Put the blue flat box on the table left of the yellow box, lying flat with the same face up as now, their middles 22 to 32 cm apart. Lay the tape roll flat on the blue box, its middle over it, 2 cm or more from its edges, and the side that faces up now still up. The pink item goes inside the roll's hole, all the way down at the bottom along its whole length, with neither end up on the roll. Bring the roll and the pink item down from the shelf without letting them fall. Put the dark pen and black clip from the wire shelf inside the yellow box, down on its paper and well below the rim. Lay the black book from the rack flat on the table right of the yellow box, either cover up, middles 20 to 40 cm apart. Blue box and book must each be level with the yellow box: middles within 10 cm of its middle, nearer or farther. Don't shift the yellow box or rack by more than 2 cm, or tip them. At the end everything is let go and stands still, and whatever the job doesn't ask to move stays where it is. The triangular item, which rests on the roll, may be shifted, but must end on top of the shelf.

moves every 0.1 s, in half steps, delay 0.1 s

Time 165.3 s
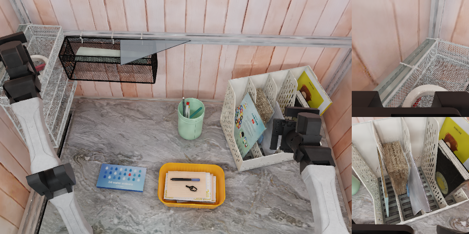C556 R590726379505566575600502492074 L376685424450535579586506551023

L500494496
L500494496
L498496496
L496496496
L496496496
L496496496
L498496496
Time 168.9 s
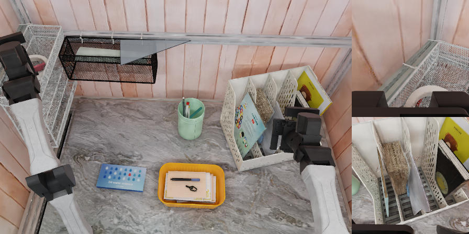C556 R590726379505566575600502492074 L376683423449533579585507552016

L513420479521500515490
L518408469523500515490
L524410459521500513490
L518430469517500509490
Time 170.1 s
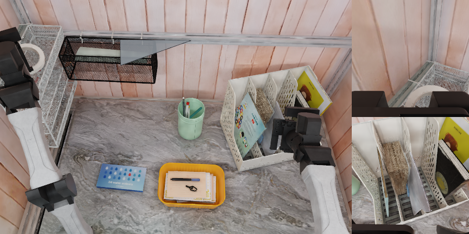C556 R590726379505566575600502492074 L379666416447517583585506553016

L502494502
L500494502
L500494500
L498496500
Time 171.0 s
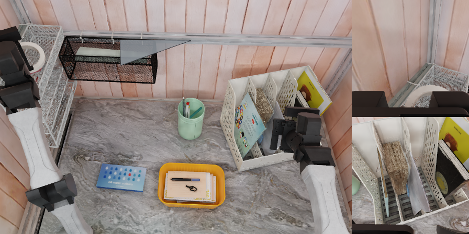C556 R590726379505566575600502492074 L379665416447515584585505553016

hold
L498504500
L498504502
L498506502
L520502495500506496490
L539502490500514492490
L578498467497526490490
L611492443497536490490
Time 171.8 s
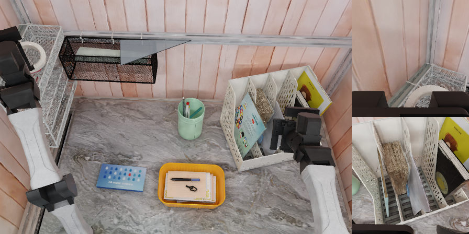C556 R590726379505566575600502492074 L382666415450518585586504550016

L634484426499544490490
L643482417499550490490
L640524421494556494490
L634568432488562499490
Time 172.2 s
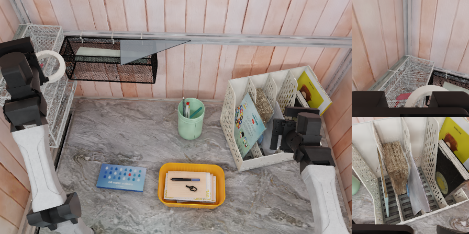C556 R590726379505566575600502492074 L403662401471519594595499530016

L629620442482570499490
L629646446478576501490
L620664459476578503490
L612664469478578505490
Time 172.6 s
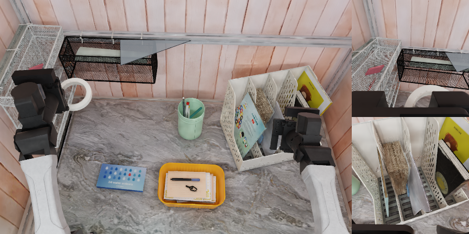C556 R590726379505566575600502492074 L423686390506529595600498494016

L580678501477572509490
L556696525475568512490
L542706528477566513490
L537716522479566511490
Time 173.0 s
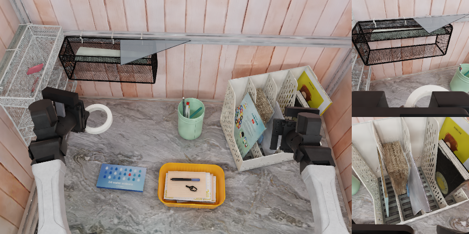C556 R590726379505566575600502492074 L431714394534541585593500463016

L540712500484566507490
L541702482492564504490
L550694457496564498490
L554690439500564494490
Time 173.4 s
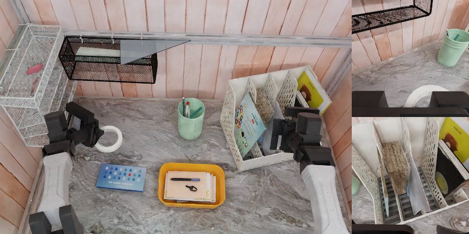C556 R590726379505566575600502492074 L436742394554546571580499440016

L554672431501558490490
L550652427505550488490
L537618444505536490490
L525596456505524490490
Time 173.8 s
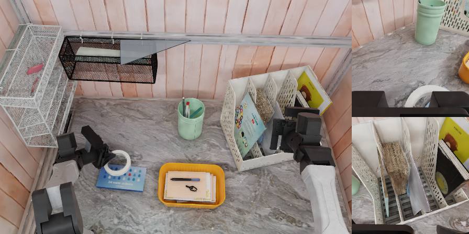C556 R590726379505566575600502492074 L442768385571544555563496422016

L514572469504514492490
L510562471498508494490
L509542475498506498490
L509528479500504502490
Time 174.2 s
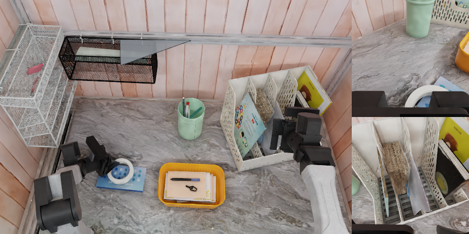C556 R590726379505566575600502492074 L443776384574541554559499420016

L509520481
L507520480
L507520478
L507520478
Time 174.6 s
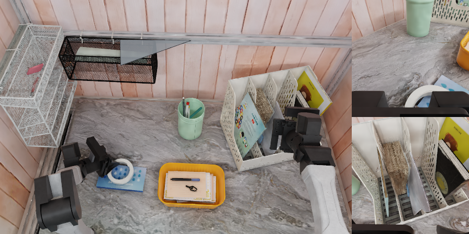C556 R590726379505566575600502492074 L443776385573541554560500420016

L507520478
L505514484
L504506492
L502502496
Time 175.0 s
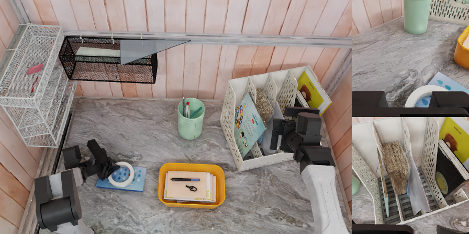C556 R590726379505566575600502492074 L444778382574542553559499419016

L502502496
hold
hold
hold
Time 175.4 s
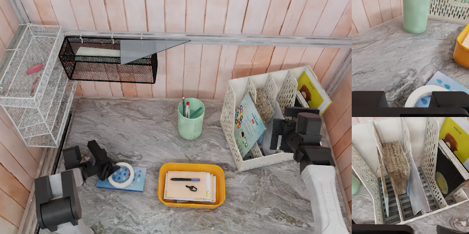C556 R590726379505566575600502492074 L444778382574542553559499419016

hold
L502500500500500498514
L502500500500500498513
L502500500498500498512
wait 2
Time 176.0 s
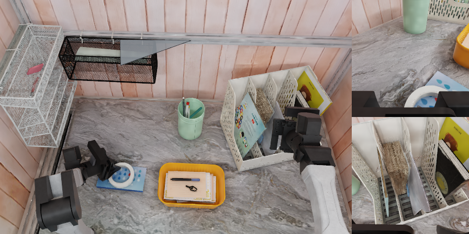C556 R590726379505566575600502492074 L444778382574542553559499419027

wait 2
L500492500500500500500
L498484502502500500500
L491458513510500499500
L481428525516500499500
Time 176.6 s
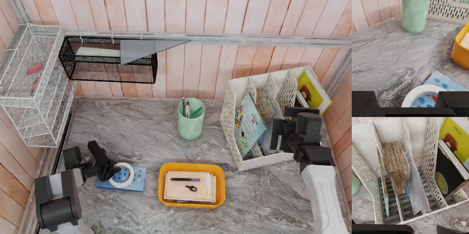C556 R590726379505566575600502492074 L445779380575542551558495419027

L478406527520500501500
L472396528522500505500
L481430513514500507500
L488468503506500508500
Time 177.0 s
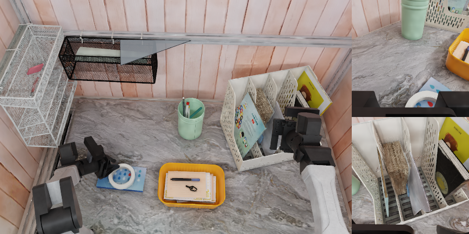C556 R590726379505566575600502492074 L444769380576541550558494418027

L488486503506500508500
L487484511508498508500
L487482515510498507500
L487482515510498507500
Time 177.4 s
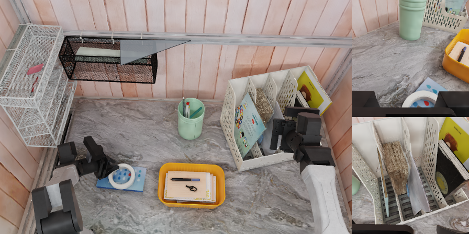C556 R590726379505566575600502492074 L444769379576542549557492418027

L487482515510498507500
L485482515510498507500
L487484515510498507500
L489486513508498506500
L491490511504498504500
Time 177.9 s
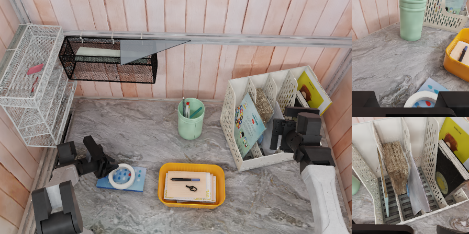C556 R590726379505566575600502492074 L443768379575542551557496418027

L492494506
L496498504
hold
hold
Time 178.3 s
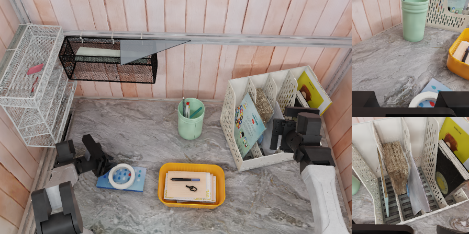C556 R590726379505566575600502492074 L442767381574542552558498418027

hold
L496484508496492502521
L493468516492486506521
L480418535495470510509
L469380548495456510500
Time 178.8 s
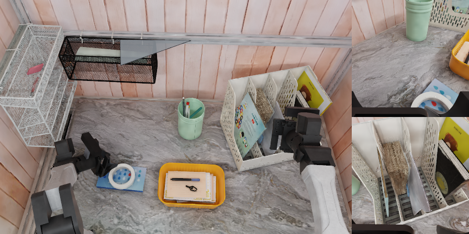C556 R590726379505566575600502492074 L439759384567546558565500424049

L465346544498446508500
L462334536498438502500
L467332516500434494500
L470332502503432488500
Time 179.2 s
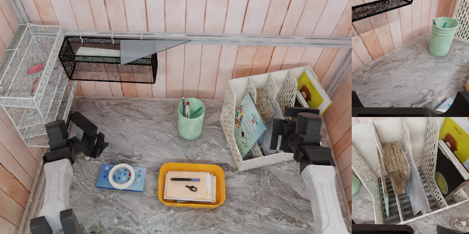C556 R590726379505566575600502492074 L434733390549546574582507443049

L473334482507432482500
L474332471513434477500
L455348485511438475500
L436362504509442475500
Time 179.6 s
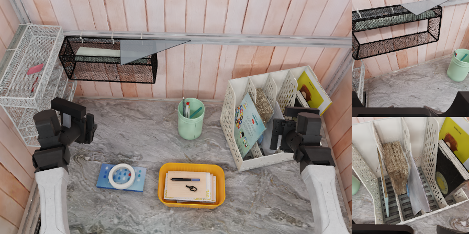C556 R590726379505566575600502492074 L430703386524536590596505472049

L422378533507456480500
L413390553503466482500
L404410566501476488500
L398418566502484492500
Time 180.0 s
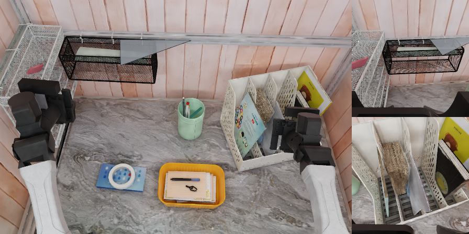C556 R590726379505566575600502492074 L413677392504529596600501495049

L390448563502494494500
L387472561504506494500
L398508562500516494500
L408528566498522494500
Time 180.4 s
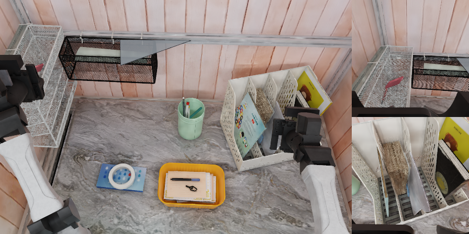C556 R590726379505566575600502492074 L394669399499525597600500502049

L442546568494520498500
L466552568492518502500
L492554561490514505500
L501550556490512507500
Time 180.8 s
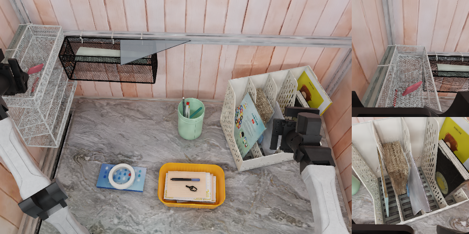C556 R590726379505566575600502492074 L384674407503528596600500497049

L510536539492510506500
L510520525496508506500
L503516516496506502500
L503516516496506500500
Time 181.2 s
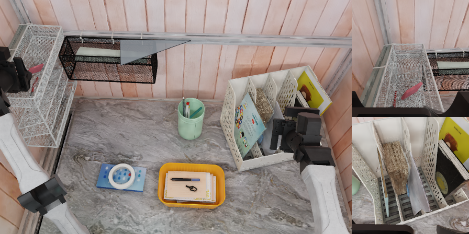C556 R590726379505566575600502492074 L385675409505530595600504493049

L501520518
L499528522496504496500
L499532522494504494500
L499534522494504494500
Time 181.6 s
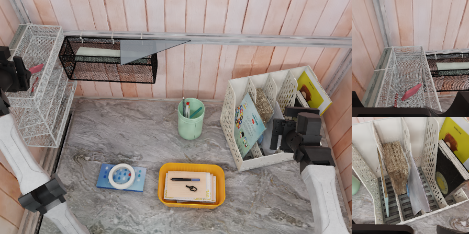C556 R590726379505566575600502492074 L385674409505528596600506493049

L499534520494504494500
L503528516494504494500
L505516510
L504506504
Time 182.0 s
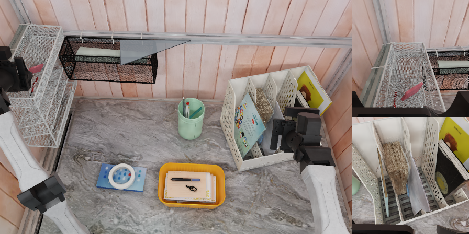C556 R590726379505566575600502492074 L385678412507532595600503492049

L504496498
L504494496
L504494498
L502492498
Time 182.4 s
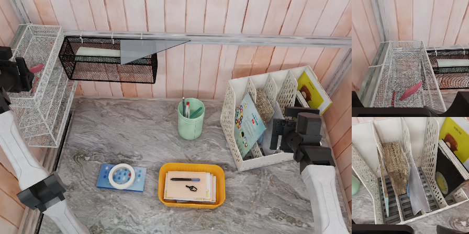C556 R590726379505566575600502492074 L385679412508532594600502491049

L502492498
L502492498
L500492498
L500494498
L500494498
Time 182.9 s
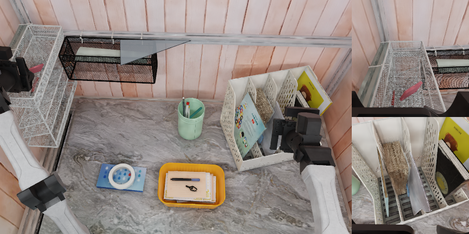C556 R590726379505566575600502492074 L385679412508532594600503491049

L500494498
L500494498
hold
hold
hold
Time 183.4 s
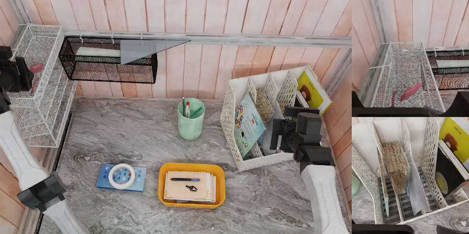C556 R590726379505566575600502492074 L385678411508531595600503491049

L500500500500500500460
L500500500500500500460
L500500500500500500466
L500500500500500500487
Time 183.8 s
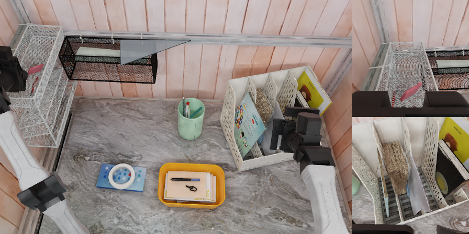C556 R590726379505566575600502492074 L385678411508531595600503491000

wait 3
L500514504496498496500
L501526510494496492500
L509520521493486490500
L518512529493478490500
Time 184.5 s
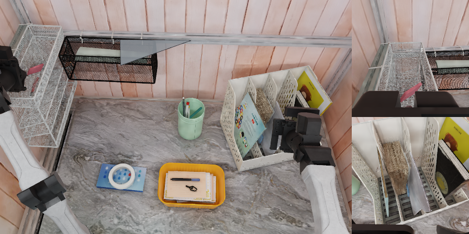C556 R590726379505566575600502492074 L386679413507532594600502492000

L518516533493478490500
L508524532491478490500
L498532530492486494500
L496538530490496497500
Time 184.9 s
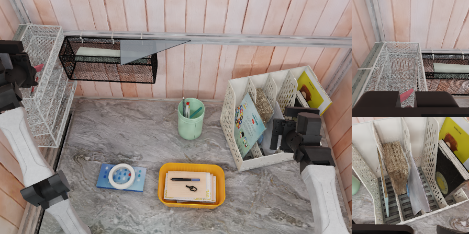C556 R590726379505566575600502492074 L392680417503534594600499497000

L482548531492500496500
L468552530492498496500
L470542530498500494500
L474538532500502492500
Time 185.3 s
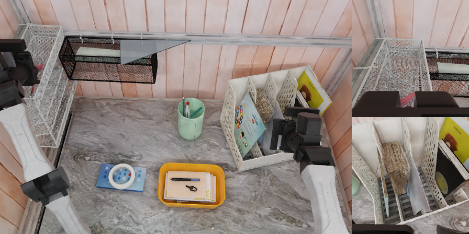C556 R590726379505566575600502492074 L390683421504535594600498497000

L476528528502502492500
L477524521501500490500
L485492509510500491500
L492464494516500493500
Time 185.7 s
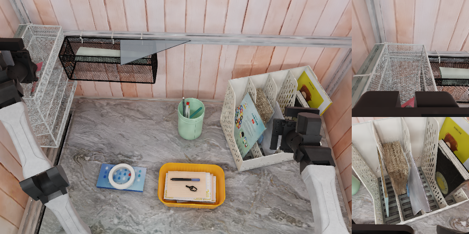C556 R590726379505566575600502492074 L388682425506529596600498495000

L495458486514498493500
L501452480514498493500
L500448470514498495540
L499448458512498497540
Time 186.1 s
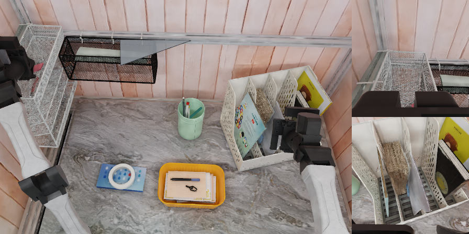C556 R590726379505566575600502492074 L387678426507523597600496494009

L496456432506500500540
L493464416502502502518
L493484416494504504500
L499500424490508505500
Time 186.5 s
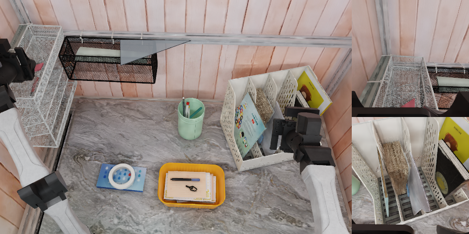C556 R590726379505566575600502492074 L386673416506522597600496495049

L502516474491508511500
L503522514493506516500
L500522528495502516500
L496528534495500514500
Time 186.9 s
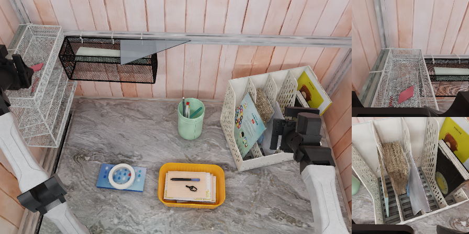C556 R590726379505566575600502492074 L388675414509526596599501490049

L489528525492498508500
L485522515494496506500
L485512509498496504500
L488508505
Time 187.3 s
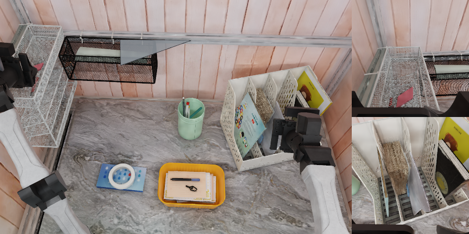C556 R590726379505566575600502492074 L387677416509528596599503490049

L490510505
L492512502
L492512502
L496508500
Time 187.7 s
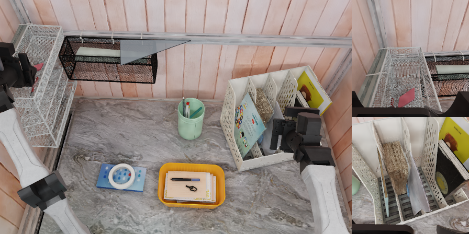C556 R590726379505566575600502492074 L386677416508528596600503491049

L498504500
hold
L502494496
L502494496
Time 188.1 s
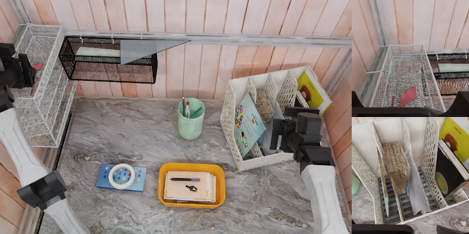C556 R590726379505566575600502492074 L386679416507529595600503491049

L502494496
L504492496
L504492496
L504492496
L504492496
L502494498
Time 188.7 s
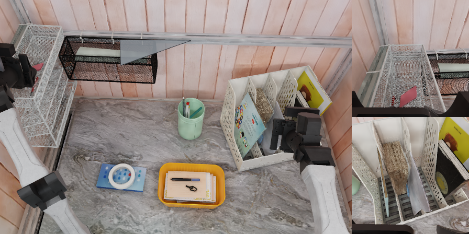C556 R590726379505566575600502492074 L386679416507529595600503491049

L502496498
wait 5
L505514512498506498500
L507526524498510496500
L510516539504514500500
